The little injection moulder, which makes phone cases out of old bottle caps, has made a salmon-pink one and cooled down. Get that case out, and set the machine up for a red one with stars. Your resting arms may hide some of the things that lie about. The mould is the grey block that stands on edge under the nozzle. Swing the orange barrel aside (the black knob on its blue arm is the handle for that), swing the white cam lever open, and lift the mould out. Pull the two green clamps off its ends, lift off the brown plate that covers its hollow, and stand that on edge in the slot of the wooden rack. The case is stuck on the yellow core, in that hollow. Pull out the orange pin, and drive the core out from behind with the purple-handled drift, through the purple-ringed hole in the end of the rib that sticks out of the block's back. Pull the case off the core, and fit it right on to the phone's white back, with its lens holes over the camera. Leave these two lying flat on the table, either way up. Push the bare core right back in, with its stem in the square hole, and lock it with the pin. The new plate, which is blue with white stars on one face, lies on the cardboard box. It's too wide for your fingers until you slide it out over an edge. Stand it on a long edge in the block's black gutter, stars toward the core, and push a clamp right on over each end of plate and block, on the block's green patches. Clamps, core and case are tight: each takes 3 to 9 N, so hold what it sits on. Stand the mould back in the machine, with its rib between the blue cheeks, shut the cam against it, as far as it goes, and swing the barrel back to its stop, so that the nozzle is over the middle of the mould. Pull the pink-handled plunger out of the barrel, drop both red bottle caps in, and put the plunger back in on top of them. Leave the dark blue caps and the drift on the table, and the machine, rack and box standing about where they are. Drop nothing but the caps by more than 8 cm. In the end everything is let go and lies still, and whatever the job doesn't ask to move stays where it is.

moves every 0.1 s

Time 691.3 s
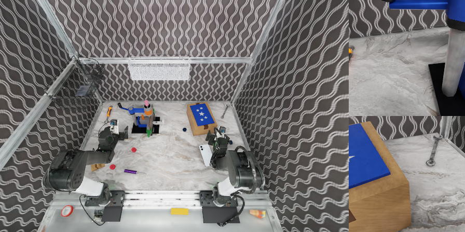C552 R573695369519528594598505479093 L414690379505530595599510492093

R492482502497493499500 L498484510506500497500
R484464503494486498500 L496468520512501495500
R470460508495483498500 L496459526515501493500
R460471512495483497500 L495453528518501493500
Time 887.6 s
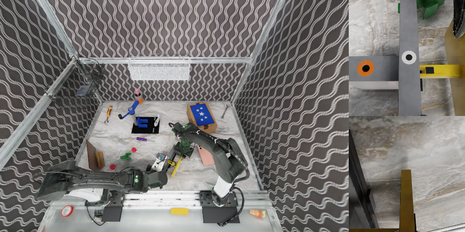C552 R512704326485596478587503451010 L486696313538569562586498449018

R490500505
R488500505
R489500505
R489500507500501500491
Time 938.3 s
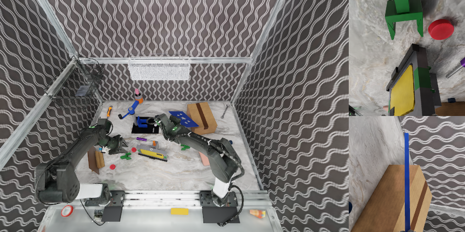C552 R504674381521551584530415544004 L433692337551585509490496599034

R485472467492493513497 L464525493498490496500
R485472468493493513497 L464524492498490496500
R482471464491491515497 L477519492497494497500
R479469461490490517497 L491513492497499498500
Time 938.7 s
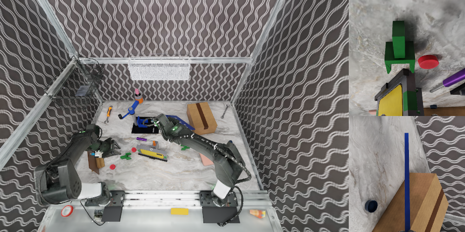C552 R497670372505562578536426557004 L420698337552584517478494597034

R485472469493492514497 L500510493496501498500
R484471467493492514497 L501509492495501498500
R482472464491491515497 L501509492495500498500
R485474470493493513497 L501509492495500498500
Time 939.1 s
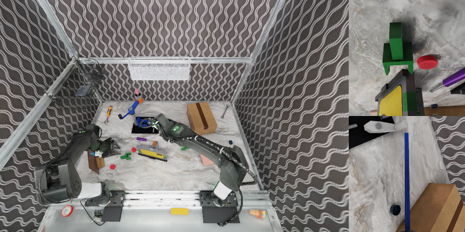C552 R490667363490570571539437568004 L420698337552584516479494598034

R482470467493492515497 L502508492495500498500
R481469465492491517497 L501505494496500499500
R486472471494493514497 L500502496
R482471468494491516497 L500501497
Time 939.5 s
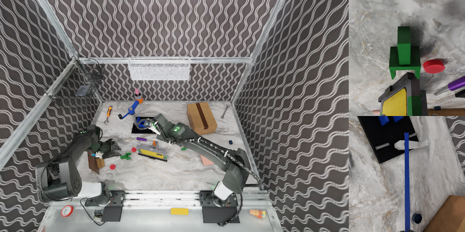C552 R484664356476575562539449576004 L421700336553584514479497598034

R479471465492490517497 L500501497
R474471459490488520497 L500501498
R471471455489487522497
R471473454489487522497
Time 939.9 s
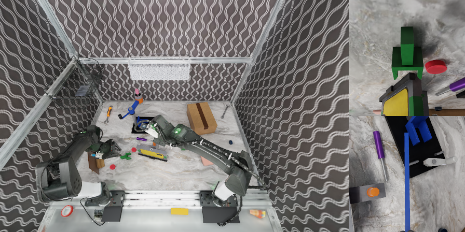C552 R476662346459576549537464586004 L421700335553584513479498598034

R471476454488486522497
R470482454487486522497
R470486455487486522497
R478486465491490518497
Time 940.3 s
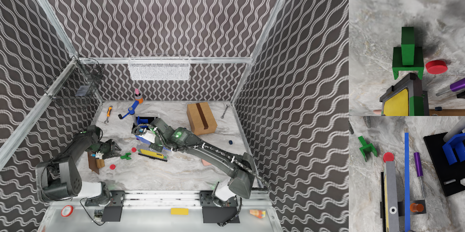C552 R468661336443575535531481593004 L421700335553584513479498598034

R479486468493490518497
R481484472495491518497
R483483475496492516497
R487486481498494513497
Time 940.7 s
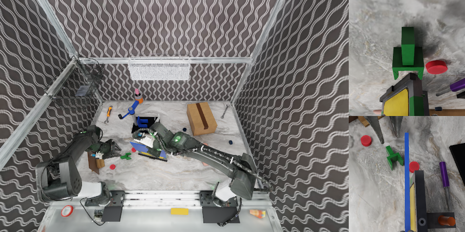C552 R463664328433571522525493597004 L421700335553584513479498598034

R492489488500496511497
R496493492502498509497
R498493493502498508497
R497489495503499508497
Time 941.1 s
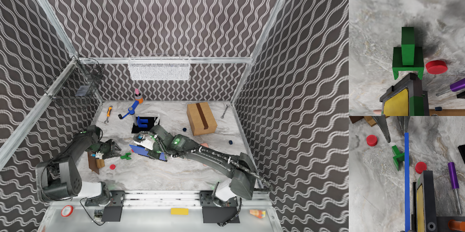C552 R462668327432570520523495597004 L421700335553584513479498598034

R497486496503499509497
R497486496503499508497
R498488496503499508497
R498486495503499507497
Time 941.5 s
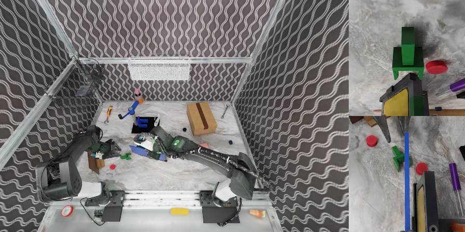C552 R461670327431570520523495597004 L421700335553584513479498598034

R499485495503499507497
R499482495503499507497
R499481496503499507497
R499481495502499507497
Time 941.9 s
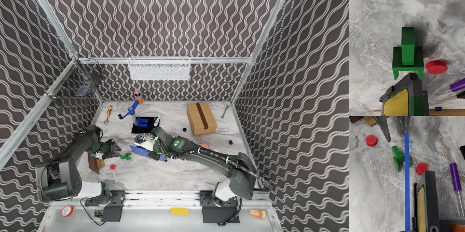C552 R461671327431569520523495597004 L421700335553584513479498598034

R499481495502499506497
R500481495502499506497
R500483496502499506497
R499489497502499504497
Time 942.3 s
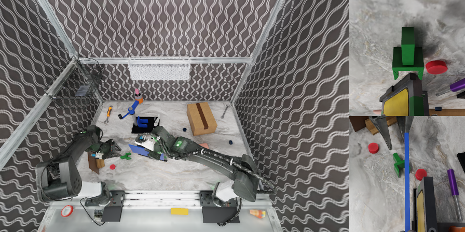C552 R461666326427565521523494597004 L421700335553584513479498598034

R499497498
R499502499
R499503499
R499503499
R499503500
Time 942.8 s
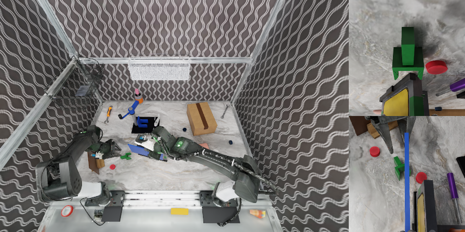C552 R461666326426564521522494597004 L421700335553584513479498598034

R500503500
R500503501
R500503501
R500503501
R500502501
R500502501
R500502500
R500502500
R500502501
R500502501
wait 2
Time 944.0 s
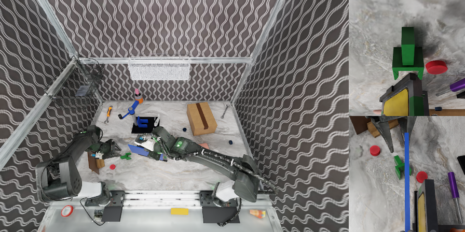C552 R461666326426565521522494597004 L421700335553584513479498598034

hold
R501514502 L500500500
R501526504 L500499500
R501526504
R500523507
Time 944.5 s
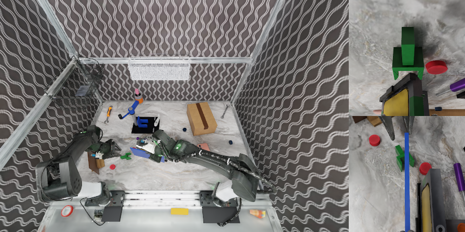C552 R462674325428567519522496597004 L421700335553584513479498598034

R498514511502500503497
R499512513502499504497
R499513512502499503497
R499511509501499502497
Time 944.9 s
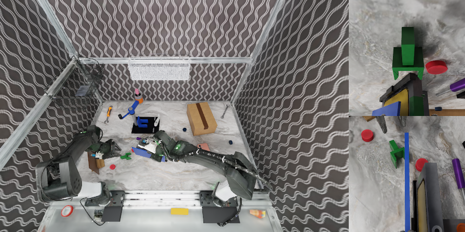C552 R463680328428567520523495597004 L421700335553584513479498598034

R499508507501499502497
R499506506501499502497
R500506506
R501507505
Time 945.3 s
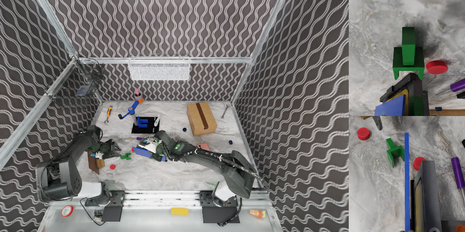C552 R463682330428566521524495597004 L421700335553584513479498598034

R501508505
R501506504
R500503503
R500501502
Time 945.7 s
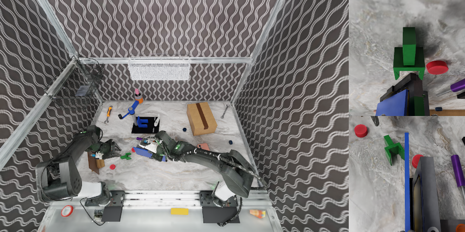C552 R463684330428566521524495597004 L421700335553584512479499598034

hold
hold
hold
hold
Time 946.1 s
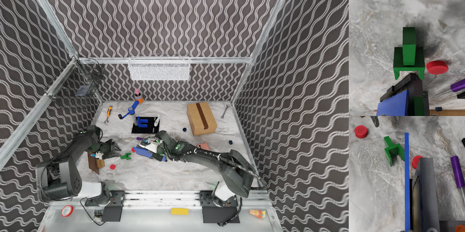C552 R463684331427566521523495597004 L421700335553584512479499598034

hold
hold
hold
hold
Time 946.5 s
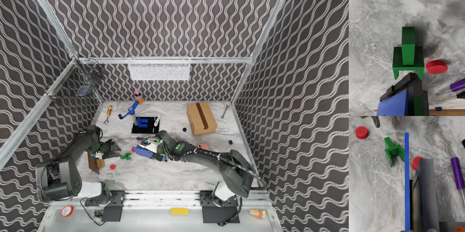C552 R463684331427565520522495597004 L421700335553584513479498598034

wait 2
R503500505
R506500510
R505500509
R502500504
